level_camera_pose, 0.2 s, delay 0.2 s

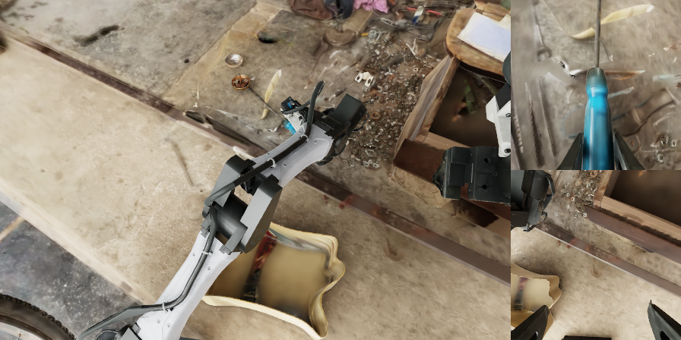R 295 412 235, 4 88 47, 99 2 -12, 92. L 98 690 540, -24 70 67, 77 -29 57, 27. Camera 729, -3 85 53, 100 3 0
R574603309504588547599502488092 L525673385476570567577471557027

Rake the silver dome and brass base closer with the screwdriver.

L523671386476569568579473555000
